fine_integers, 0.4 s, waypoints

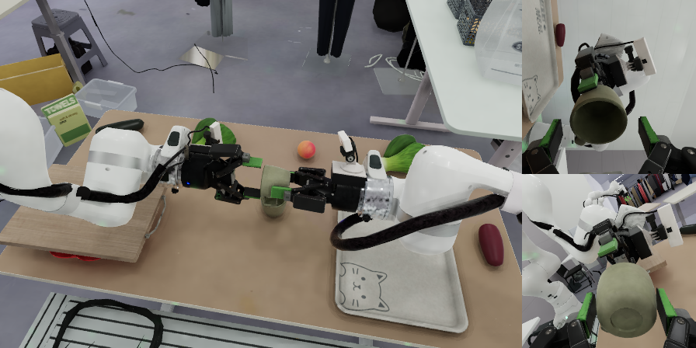R 443 -33 206, 2 100 -1, 92 -2 -40, 64. L 444 -5 209, -2 -100 0, 6 0 100, 81. Camera -1 -71 744, 65 10 -75, 16 -99 0
44330,-3271,20577,-13927,-8940,-9170,6410,44440,-469,20875,15678,272,-593,8120

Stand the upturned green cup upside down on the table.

42600,-5750,17962,-17054,-10984,-7668,2454,44616,12945,20858,15693,242,-611,8120
